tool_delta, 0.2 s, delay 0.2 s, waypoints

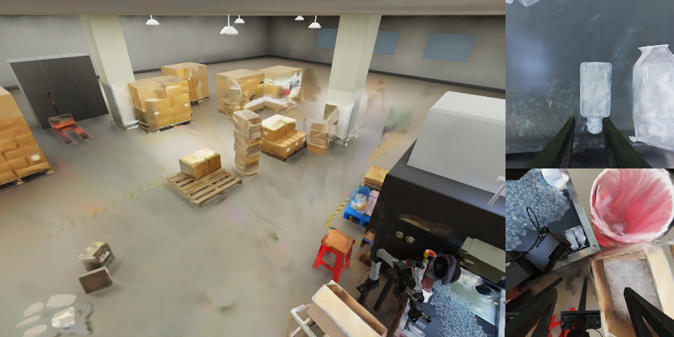R 1125 1768 973, 19 88 -43, -91 -1 -42, 92. L 1307 2059 963, 25 94 -25, -74 2 -67, 39. Camera 2077, 0 54 84, 100 0 0

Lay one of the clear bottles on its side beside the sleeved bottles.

L501506478499501502501
